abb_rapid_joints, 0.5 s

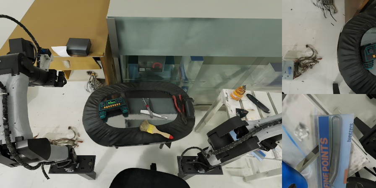R joints -74 75 76 -89 0 67, 58 -509 202, 1 -3 -100, -63 78 -3, 62. L joints 13 77 99 -85 6 12, 271 355 312, 46 -1 -89, -1 -100 0, 93. Camera -163 -11 872, 56 -1 -83, 0 -100 1
T_ROB_R: MoveAbsJ [-73.9,75.4,76.4,-88.9,-0.2,67.3], vmax, fine, tool0;
T_ROB_R: g_MoveTo 62.0;
T_ROB_L: MoveAbsJ [13.0,77.1,98.6,-84.9,6.2,12.1], vmax, fine, tool0;
T_ROB_L: g_MoveTo 93.2;

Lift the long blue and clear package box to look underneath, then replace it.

T_ROB_R: MoveAbsJ [-73.9,74.4,75.7,-89.2,-0.5,66.6], vmax, fine, tool0;
T_ROB_R: g_MoveTo 63.2;
